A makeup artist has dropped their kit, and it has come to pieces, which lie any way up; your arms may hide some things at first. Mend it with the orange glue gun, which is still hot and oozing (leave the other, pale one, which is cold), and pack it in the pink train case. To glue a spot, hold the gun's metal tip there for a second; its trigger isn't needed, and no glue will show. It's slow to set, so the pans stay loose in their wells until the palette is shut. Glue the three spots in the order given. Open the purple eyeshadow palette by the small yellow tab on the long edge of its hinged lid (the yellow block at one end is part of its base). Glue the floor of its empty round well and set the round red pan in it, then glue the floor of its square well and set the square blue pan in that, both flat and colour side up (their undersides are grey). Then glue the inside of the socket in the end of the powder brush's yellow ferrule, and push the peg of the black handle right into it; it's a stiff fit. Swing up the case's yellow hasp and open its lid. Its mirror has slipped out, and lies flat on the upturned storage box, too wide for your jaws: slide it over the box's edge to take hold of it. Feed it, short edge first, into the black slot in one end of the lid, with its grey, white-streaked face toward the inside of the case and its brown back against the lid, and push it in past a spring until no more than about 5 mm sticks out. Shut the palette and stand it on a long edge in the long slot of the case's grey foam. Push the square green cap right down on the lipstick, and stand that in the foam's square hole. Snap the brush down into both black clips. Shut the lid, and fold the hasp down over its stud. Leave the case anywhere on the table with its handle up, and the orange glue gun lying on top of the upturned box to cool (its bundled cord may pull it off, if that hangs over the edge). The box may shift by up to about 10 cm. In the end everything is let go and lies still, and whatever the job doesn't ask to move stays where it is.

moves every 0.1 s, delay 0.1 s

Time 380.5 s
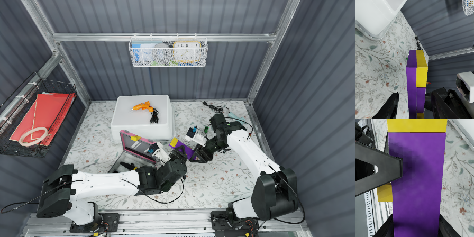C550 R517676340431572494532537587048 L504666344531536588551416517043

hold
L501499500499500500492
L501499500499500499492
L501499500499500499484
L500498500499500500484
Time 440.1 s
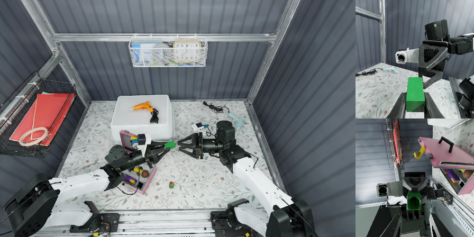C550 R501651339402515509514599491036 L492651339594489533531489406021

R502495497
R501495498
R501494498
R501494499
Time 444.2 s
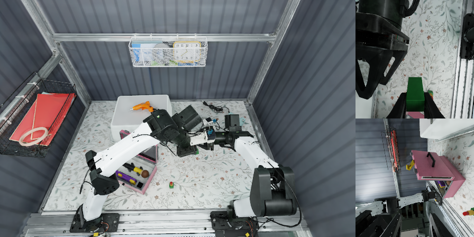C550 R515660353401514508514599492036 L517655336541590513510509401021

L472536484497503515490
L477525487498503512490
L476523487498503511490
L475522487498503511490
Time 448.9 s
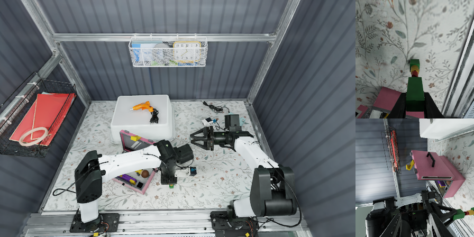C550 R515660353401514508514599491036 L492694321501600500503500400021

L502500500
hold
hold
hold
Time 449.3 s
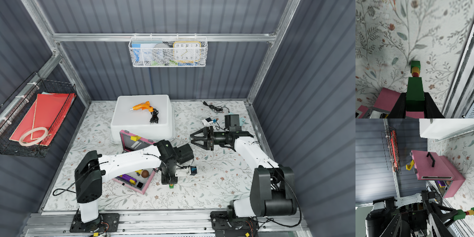C550 R515660353401514508514599491036 L493694321502600500504500400021

L500501499
L500502499
L500502500
L500502500
L499503500
L499503500
L499503499
L499502500
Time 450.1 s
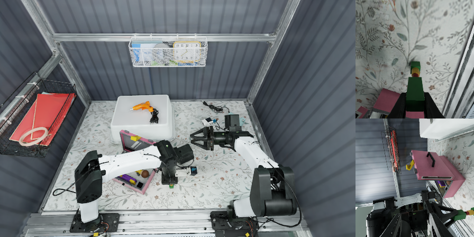C550 R515660353401514508514599491036 L493695321502600500504500400021

L500502500
L500502500
L500502500
L500503500
L499503500
L500503500
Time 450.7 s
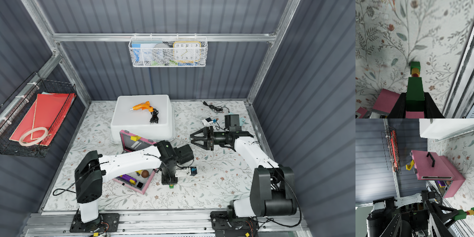C550 R515660353401514508514599491036 L493695321502600500504500400021

L500502500
hold
L500502500
L500502500
L500503500
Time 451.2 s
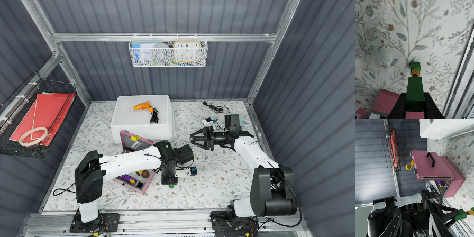C550 R515660353401514508514599491036 L493695321502600500504500400021

L500504500
L500506500
L500507500
L501506500
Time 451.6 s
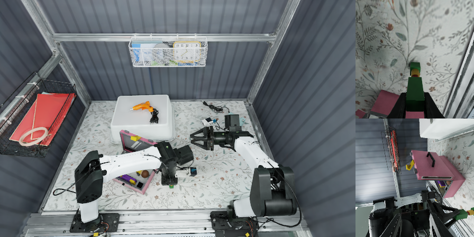C550 R515660353401514508514599491036 L493697321502600500504500400021

L501504500
L501503500
L500502500
L500502500
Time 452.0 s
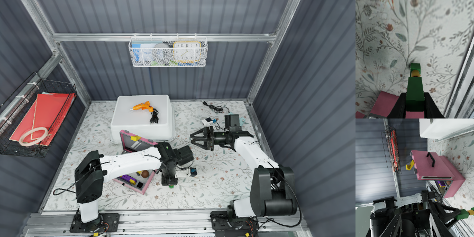C550 R515660353401514508514599491036 L493697321502600500504500400021

L500502500
L500502500
L500502500
L500502500
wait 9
L500502500
L500505500
L500507500
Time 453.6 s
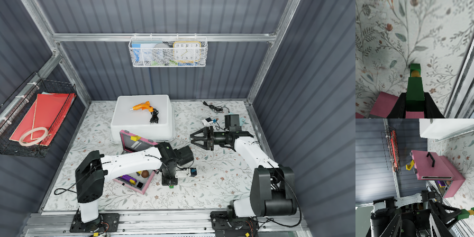C550 R515660353401514508514599491036 L493698321502600500504500400021

L500509500
L500510500
L500510500
L500510500
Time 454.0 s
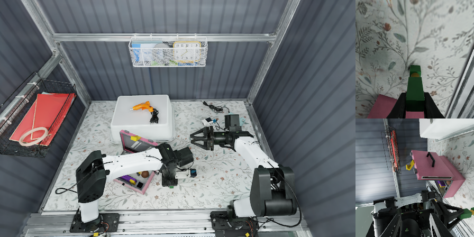C550 R515660353401514508514599491036 L493701321501600500504500400021

L501511501
L501511501
L501513501
L500513501
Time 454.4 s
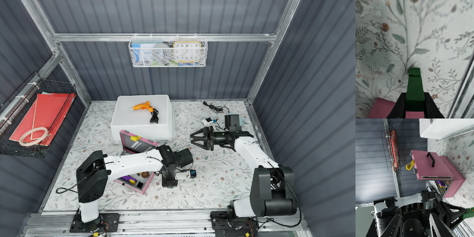C550 R515660353401514508514599491036 L493703321502600500504500400021

L500510500
L500508499
L499508499
L499508499
L499505499
L499501499
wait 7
R489501510504496498494 L500490500
R477502520507492496494 L500479500
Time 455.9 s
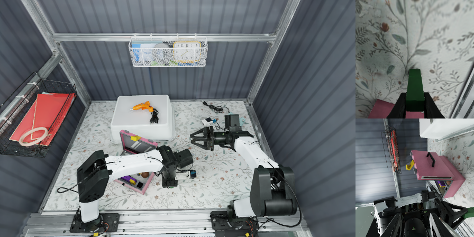C550 R514660353401514507514599491035 L493703321502600501504501400021

R474500525509491495488 L500474500
R472500523512491494491 L500461501500498499490
R474501519512492494495 L498453502500496499490
R471504518512491493500 L495445502500494498490
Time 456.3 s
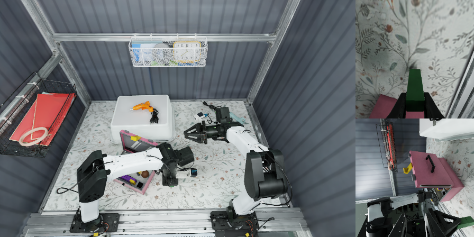C550 R506661361402518498518598500023 L494697321501600500504500400021

R479505513509494494500 L494454501500494499490
R476508512510493494500 L487454501500490498490
R473510512511491494500 L481450503501485497490
R469511514511490494500 L480447506501482496490
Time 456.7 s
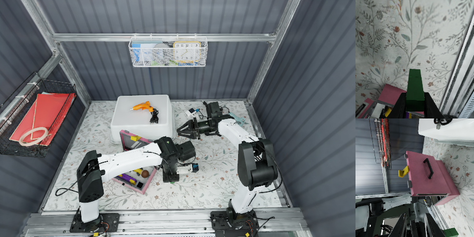C550 R498664365403523491522597510023 L493688322500600500510500401021

R465515512512489494500 L477447507502479495490
R465518508512489494500 L474454505502478495490
R467516507511489495500 L473463502501479496490
R467518506511489495500 L472470501501479497490
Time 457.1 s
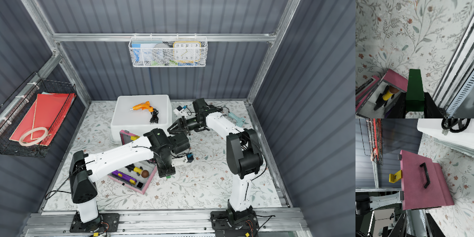C550 R486670369406529482525594523023 L488677324504600502528501404021

R467521504511488495500 L471477501501478498490
R469520502511489495500 L471483500500479499490
R467523498511488495500 L470485500500479499490
R467525495511488495500 L470486500501478499490
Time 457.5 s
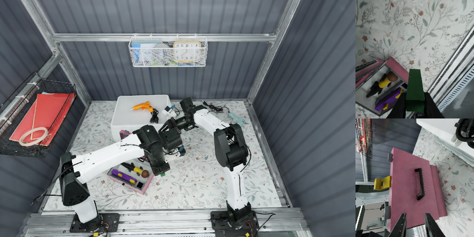C550 R476676370410534473524590535023 L482675324504600502545500411021

R469524495510488496500 L472486500501479498490
R480517496507492496500 L469486499501476498490
R492509498504496497500 L466487499501474498490
R500502500503498498500 L463489497501471498490
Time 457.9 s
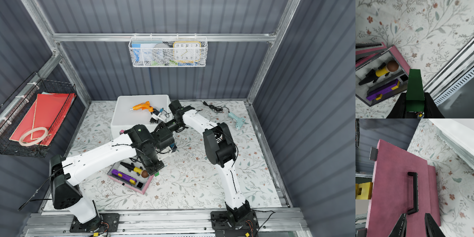C550 R467683368414539467523587544023 L473674324503600502565499424021

L463489496501470498490
R500498502 L464492495501470498490
L465495495501469499490
R500502501 L468509493501474500490
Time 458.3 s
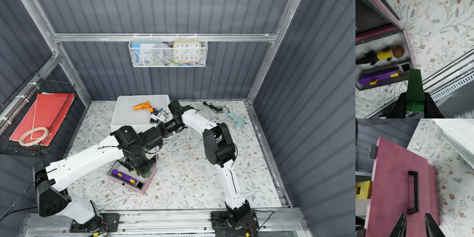C550 R467682369415540467522586546023 L464674323503600501581499442021

R500502501 L474519493501479500490
L480522496501484500490
L490519502503489499490
L497514505504493497490
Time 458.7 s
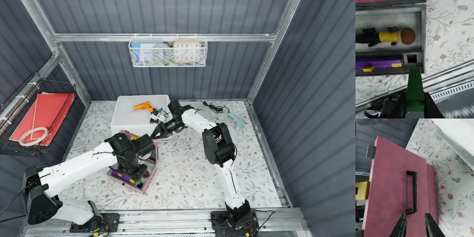C550 R468683369415541467523586546023 L456683319498600497590501456021

L499511506505495496490
L499508506505496496490
L499504506505497496490
L499500506505497497490
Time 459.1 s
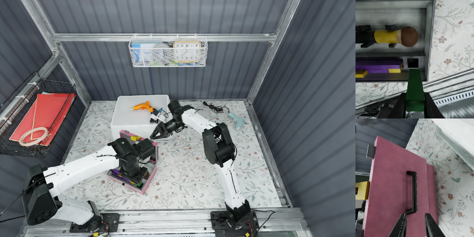C550 R468683369415541467523586546023 L456689319498600498590501457021

L499499505504497497490
L498499505504497497490
L498501504504497498490
L498501504503497498490
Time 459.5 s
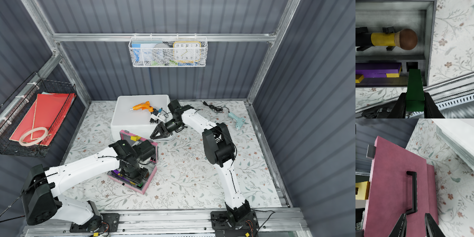C550 R468683369415541467523586546023 L456692319499600498591500458021

L498499504504497498490
L498497504503498498490
L497495504503498498490
L497493504503498498490
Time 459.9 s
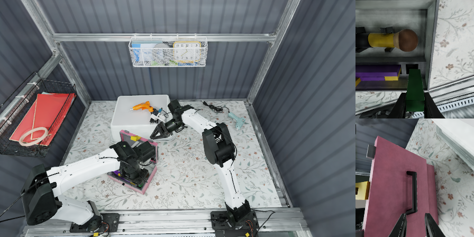C550 R468683369415541467523586546023 L456693319499600499591500458021

L497493503503498499490
L497493503503498499490
L497494503503498499490
L497495502
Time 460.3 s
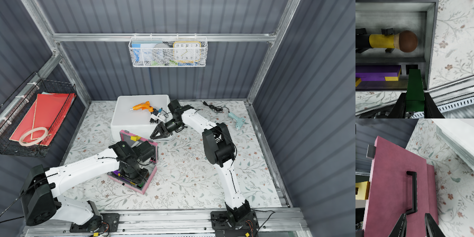C550 R468683369415541467523586546023 L456692320501600500591499459021

L497497502
L498500500
hold
hold
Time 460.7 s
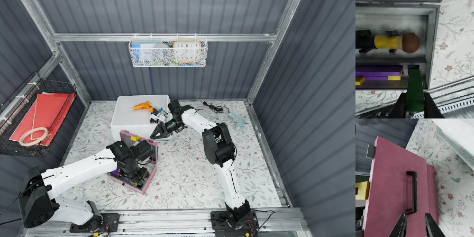C550 R468683369415541467523586546023 L456691321501600502592500460021

hold
L499504499
L498506498498500501490
L498509499
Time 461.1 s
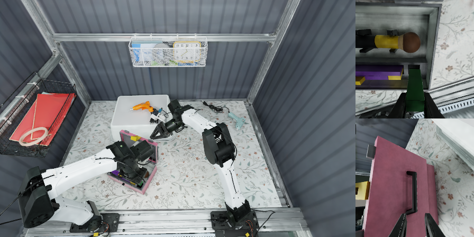C550 R468683369415541467523586546023 L455692320500600502592500460021

L500509500
L501508500
L503506501
L504505502
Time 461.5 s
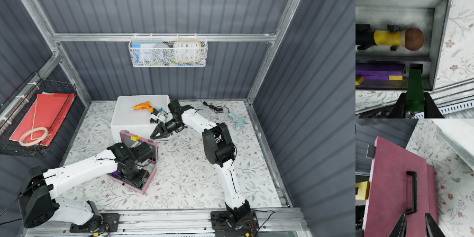C550 R468683369415541467523586546023 L454694319499600500592501460021

L505504503
L504504502
L504503502
L504503502
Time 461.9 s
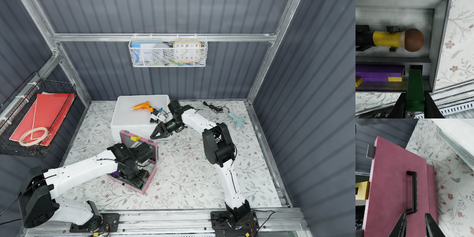C550 R468683369415541467523586546023 L454695320499600501592501460021

L504502502
L504502502
L503502501
L502502501
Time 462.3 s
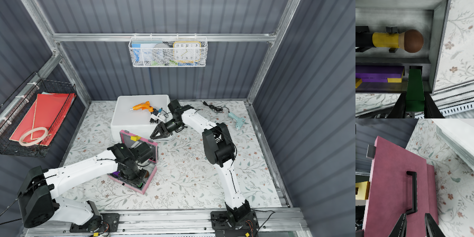C550 R468683369415541467523586546023 L455695320500600501592501460020

L502501500
hold
hold
hold
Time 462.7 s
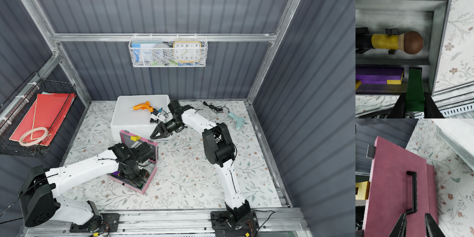C550 R468683369415541467523586546023 L455695320500600501592501460020

hold
L500501499
L500502500
hold
L500502499
L499503499
L499503499
L499503499
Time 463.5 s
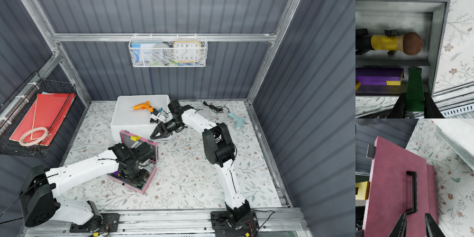C550 R468683369415541467523586546023 L455696320500600501592500460020

hold
hold
L500501500
hold
L500502500
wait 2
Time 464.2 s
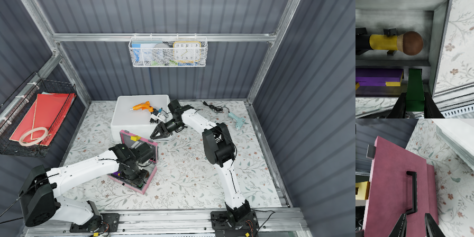C550 R468683369415541467523586546023 L455697320500600501592501460020

L500501500
hold
L500502500
L500503500
L500504500
L500504500
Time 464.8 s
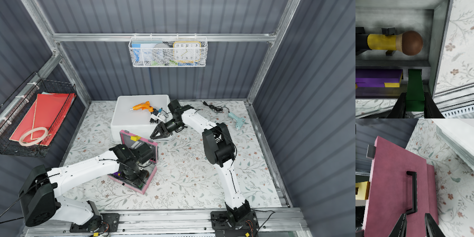C550 R468683369415541467523586546023 L455698320500600501592500460020

L500502501
hold
hold
hold
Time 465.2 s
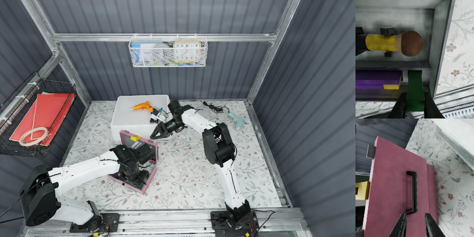C550 R468683369415541467523586546023 L455698320500600501592500460020

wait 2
L500503500
L500507500
L500509500
L500510500
L500510501
L501510501
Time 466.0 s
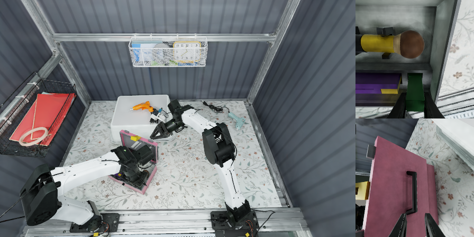C550 R468683369415541467523586546023 L455701320500600500592500460020

L501510501
L500510501
L500512501
L500515500
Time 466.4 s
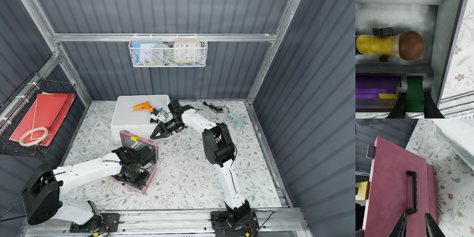C550 R468683369415541467523586546023 L455702320500600500592500460020

L499515500
L499515500
L499515500
L499515500
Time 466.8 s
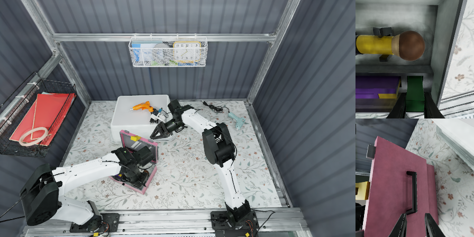C550 R468683369415541467523586546023 L455702320501600501592500460020

L499511500
L499507500
L499504500
L500501500
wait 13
L500501501500500500514
L500501501500500500510
